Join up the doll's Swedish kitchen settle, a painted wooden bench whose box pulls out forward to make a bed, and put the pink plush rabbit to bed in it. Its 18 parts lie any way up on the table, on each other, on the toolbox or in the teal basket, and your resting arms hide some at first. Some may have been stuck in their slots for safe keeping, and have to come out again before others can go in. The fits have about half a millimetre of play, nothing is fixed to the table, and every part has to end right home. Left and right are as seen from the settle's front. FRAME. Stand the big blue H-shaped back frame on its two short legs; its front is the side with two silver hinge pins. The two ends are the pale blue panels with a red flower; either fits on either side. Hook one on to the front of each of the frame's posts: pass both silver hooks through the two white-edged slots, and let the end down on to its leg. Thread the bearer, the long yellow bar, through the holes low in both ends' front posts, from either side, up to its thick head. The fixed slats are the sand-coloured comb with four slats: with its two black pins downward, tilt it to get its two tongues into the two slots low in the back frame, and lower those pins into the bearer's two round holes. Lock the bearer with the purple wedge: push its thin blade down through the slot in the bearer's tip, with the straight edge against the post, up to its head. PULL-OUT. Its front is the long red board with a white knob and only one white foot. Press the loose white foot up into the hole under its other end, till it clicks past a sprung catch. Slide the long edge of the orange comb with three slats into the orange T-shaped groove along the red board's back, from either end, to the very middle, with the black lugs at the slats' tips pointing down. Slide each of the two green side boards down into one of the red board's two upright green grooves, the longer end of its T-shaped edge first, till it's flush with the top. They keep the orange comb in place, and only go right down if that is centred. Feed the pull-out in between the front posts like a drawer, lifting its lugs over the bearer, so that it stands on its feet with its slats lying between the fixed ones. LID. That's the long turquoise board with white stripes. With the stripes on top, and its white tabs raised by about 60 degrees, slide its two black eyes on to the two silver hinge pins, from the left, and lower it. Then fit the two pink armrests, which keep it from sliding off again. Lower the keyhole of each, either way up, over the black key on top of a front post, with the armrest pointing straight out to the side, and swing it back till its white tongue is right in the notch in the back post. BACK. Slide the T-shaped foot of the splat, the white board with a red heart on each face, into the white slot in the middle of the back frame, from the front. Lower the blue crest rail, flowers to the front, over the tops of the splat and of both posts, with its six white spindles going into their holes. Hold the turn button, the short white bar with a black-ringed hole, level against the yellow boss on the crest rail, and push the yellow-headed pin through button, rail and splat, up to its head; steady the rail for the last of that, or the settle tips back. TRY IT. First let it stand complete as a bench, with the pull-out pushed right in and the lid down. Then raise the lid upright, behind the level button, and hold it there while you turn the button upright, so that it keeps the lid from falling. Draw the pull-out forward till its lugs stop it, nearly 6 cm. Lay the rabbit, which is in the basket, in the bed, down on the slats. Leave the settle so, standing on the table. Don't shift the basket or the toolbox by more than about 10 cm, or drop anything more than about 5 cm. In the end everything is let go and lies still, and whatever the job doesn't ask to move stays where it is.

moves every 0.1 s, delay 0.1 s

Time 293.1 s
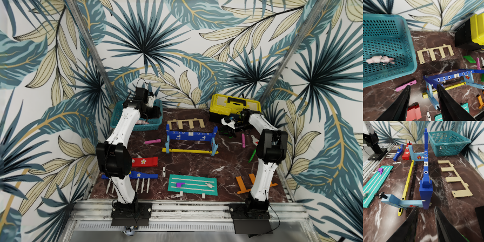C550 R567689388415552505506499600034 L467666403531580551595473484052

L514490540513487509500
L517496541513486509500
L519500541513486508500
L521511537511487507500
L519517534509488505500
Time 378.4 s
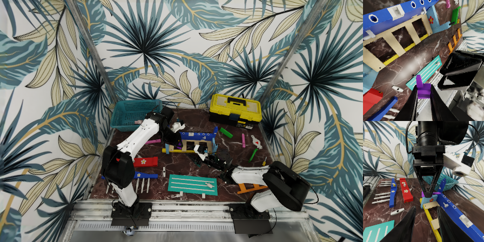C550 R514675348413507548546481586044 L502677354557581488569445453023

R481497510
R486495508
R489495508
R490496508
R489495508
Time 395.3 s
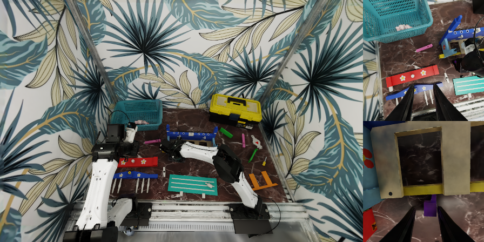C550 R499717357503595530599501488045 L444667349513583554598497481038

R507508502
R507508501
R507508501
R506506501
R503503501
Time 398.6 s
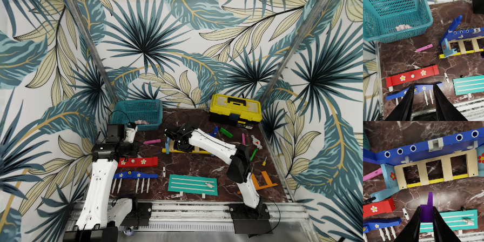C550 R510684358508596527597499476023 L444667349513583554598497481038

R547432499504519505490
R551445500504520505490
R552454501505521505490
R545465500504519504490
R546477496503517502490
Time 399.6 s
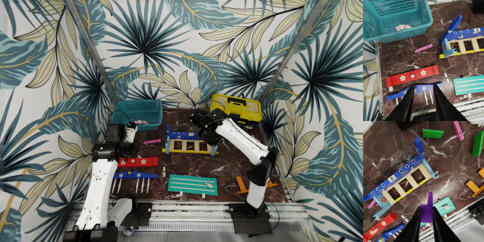C550 R543666357517596521578499437023 L444667349513583554598497481038

R546497493502516499490
R545503495503516499490
R541506498504516500490
R535512501506514501490
R531516503507513502490
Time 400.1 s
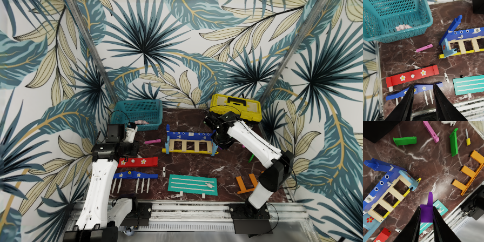C550 R561672353524596512564493423023 L444667349513583554598497481038

R527519504507512502490
R523521507508511502490
R520523508509510502490
R519524509509510502490
R517525510509509502490
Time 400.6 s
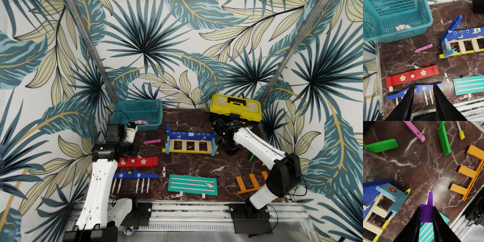C550 R572686351527596507553492415023 L444667349513583554598497481038

R516526512509509502490
R511517511509506501490
R510518512509506501490
R509519513509506501490
R510519511508506501490
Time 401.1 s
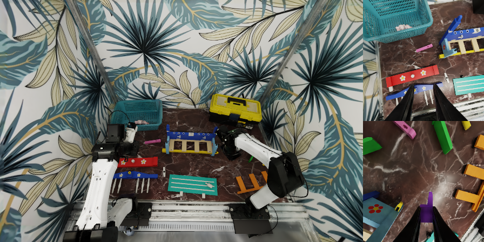C550 R578700351527596506545493411023 L444667349513583554598497481038

R509516511507505500490
R507514512507504500490
R506513511506504500490
R506511509504504499490
R505508509504503499490
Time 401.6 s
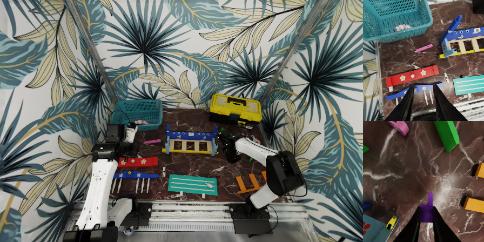C550 R581709351526596508541497409023 L444667349513583554598497481038

R505505508504503499490
R505505506503503499490
R506504506503503498490
R505505506503503498490
R505504505503503498490
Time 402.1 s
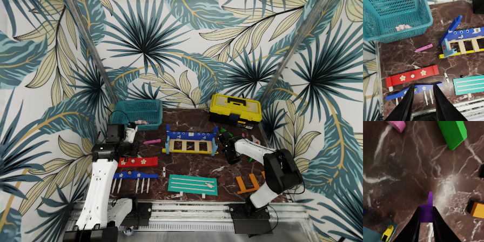C550 R582713352526596509540498408023 L444667349513583554598497481038

R505501505503502498490
R505498505502502498490
R504496506502502498490
R504496505502502498490
R503495505502502498490
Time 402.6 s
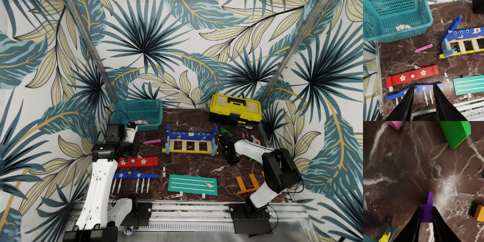C550 R583715352526596509539498408023 L444667349513583554598497481038

R503495505502502498490
R503495505
R502495505
R501496504
R500497502
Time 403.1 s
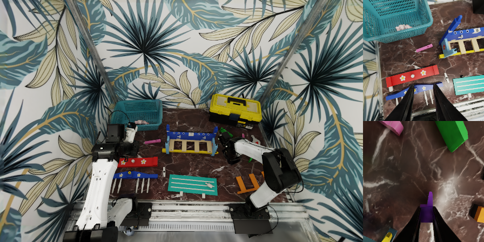C550 R583714353528596510538499407023 L444667349513583554598497481038

hold
hold
hold
hold
hold
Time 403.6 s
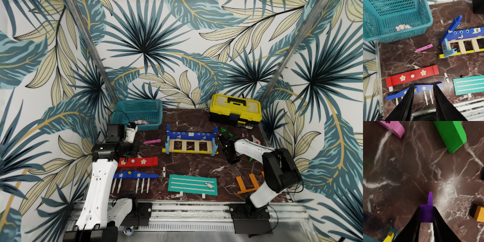C550 R584714353528595510537499407023 L444667349513583554598497481038

hold
R499503500
R499506500
R499507500
R499509500
R499511500
R500511499
R500512497
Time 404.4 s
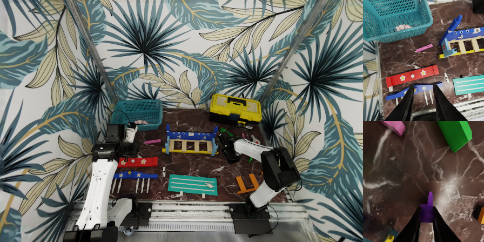C550 R583715354528595510537499407023 L444667349513583554598497481038

R501510497
R501510497
R501510496
R501510496
R501510495
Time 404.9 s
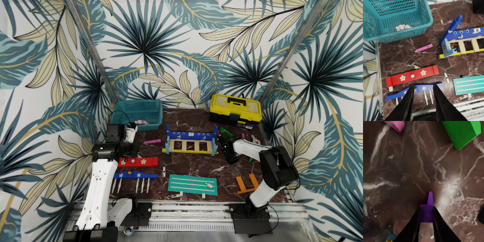C550 R583717354528595511537499407023 L444667349513583554598497481038

R501508496
R501507496
R501506496
R501506495
R501506495
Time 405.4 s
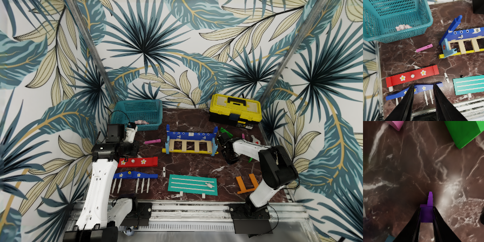C550 R583718354528595511537500407023 L444667349513583554598497481038

R501505496
R500503497
R500500500
hold
R500499500
R499498500
hold
R498497501501500500490
R496495503502499500490
R496495503
R498495503
R498495503
R498495503
R500497501501500500490
R501499500500500500490
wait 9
R500499499500500500517
R500499500500500500517
R500499500500500500515
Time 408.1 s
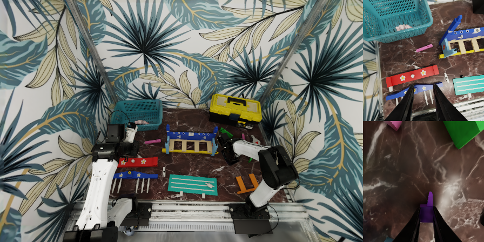C550 R583719354528595511537500407031 L444667349513583554598497481038

hold
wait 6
R496490499
R492481498
R490472497
R488468498
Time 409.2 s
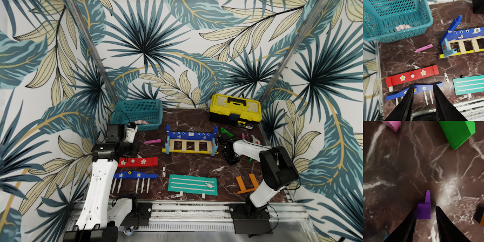C550 R583716353529595510538498407038 L444667349513583554598497481038

R494478498496494500500
R500488498490489500500
R502496499486483500500
R500500499484479501500
R500504499482477502500
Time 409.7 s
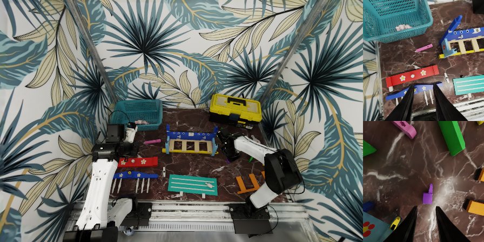C550 R581708354528596509547495412038 L444667349513583554598497481038

R498505498482475503500
R498505499482475505500
R497504500482474506500
R497504500483474506500
R497504500483474507500
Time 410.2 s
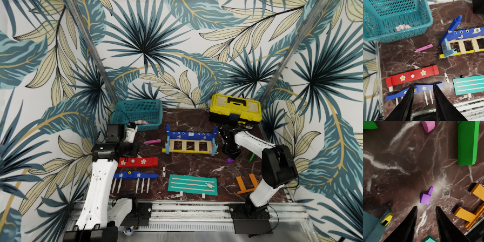C550 R582707355524597499569482430038 L444667349513583554598497481038

R497504499483474508500
R497504499483475509500
R496504499484475510500
R496504498484474510500
R496504498485474511500
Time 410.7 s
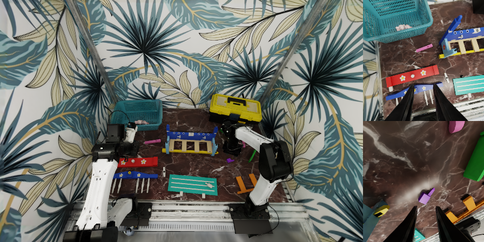C550 R583707357519598489587478456038 L444667349513583554598497481038

R496504499485474512500
R496503499486475513500
R495503499486475514500
R495503498486475514500
R495504498487475515500
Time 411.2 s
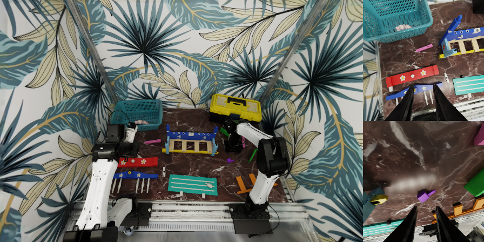C550 R584707359512597480598485486038 L444667349513583554598497481038

R495504498487475516500
R495503498488476517500
R495502498489476517500
R494502497489476518500
R494503497489476519500
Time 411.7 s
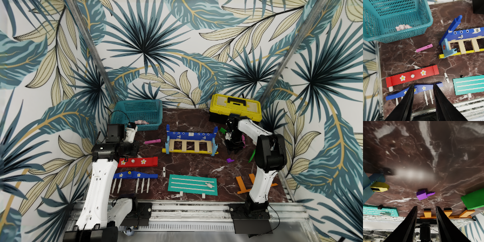C550 R585706360505596472599499515038 L444667349513583554598497481038

R493503498490476520500
R493503496492483516500
R493503495493489511500
R492503495494494508500
R492504497495497506500
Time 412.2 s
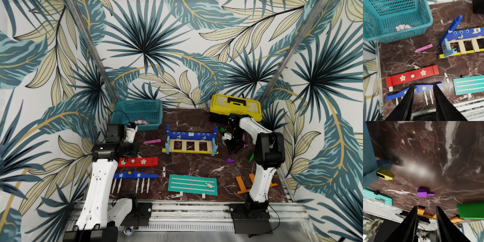C550 R585706361499594467592514536038 L444667349513583554598497481038

R492504497496499506500
R493504497496500505500
R494504497497500504500
R496502498498500503500
R498501499
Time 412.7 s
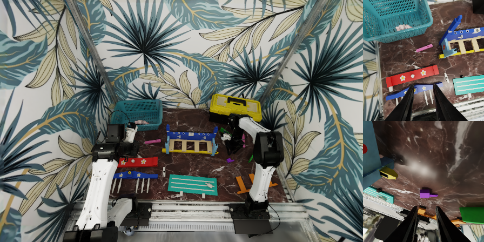C550 R584707360496593464591519538038 L444667349513583554598497481038

hold
hold
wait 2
R499509498
R497516496499501499500
R495522494
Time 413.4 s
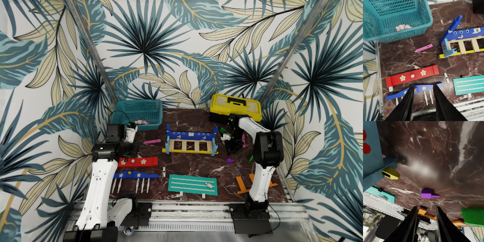C550 R583707360494593463590520537038 L444667349513583554598497481038

R496520495
R497518497
R496515499
R496516497
R495515497
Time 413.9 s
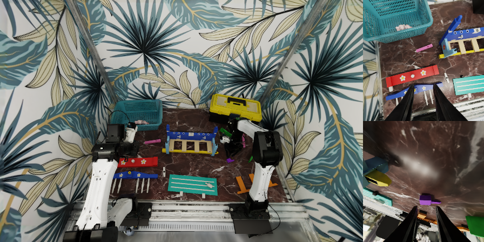C550 R583713358494592462591521537038 L444667349513583554598497481038

R495515497
R495512498
R496512497
R496512497
R496511496
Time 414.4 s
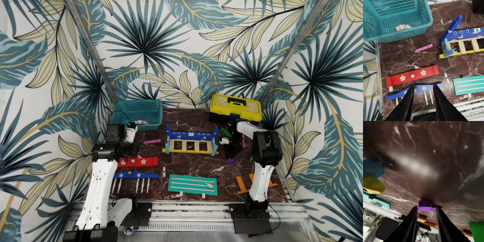C550 R583716358494592462591521537038 L444667349513583554598497481038

R496509497
R496507498
R496505498
R496505497
R496505497
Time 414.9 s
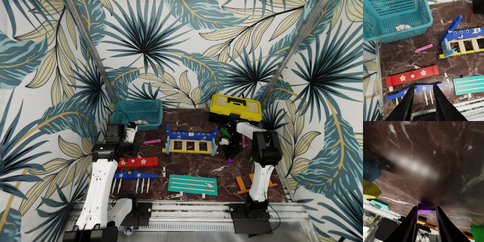C550 R583717358494593463591520537038 L444667349513583554598497481038

R497504497
R498502499
hold
hold
R500500500500501500462
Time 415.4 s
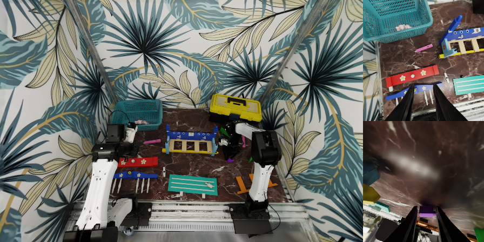C550 R582719357495593463591520536038 L444667349513583554598497481038

R500500499500500500462
R500500499500500500476
R501500499500500500476
R501500499500500500476
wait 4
R500491499
R500482499
R500474499
R500466500
